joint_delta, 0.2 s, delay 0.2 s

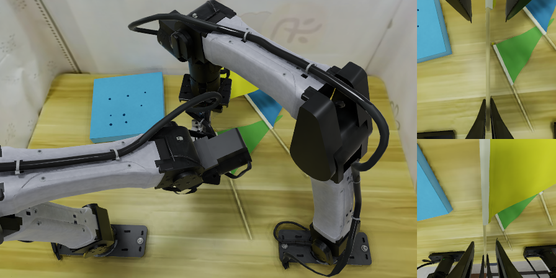R joints 45 116 107 -83 0 52, 270 20 139, -1 -1 -100, -11 -99 1, 30. L joints -68 79 53 -52 -23 -59, 161 32 102, 44 -3 -90, -10 -99 -1, 5. Camera -78 -5 715, 44 3 -90, 3 -100 -1

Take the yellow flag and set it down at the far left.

R506512542479506506501 L510474479498496502495
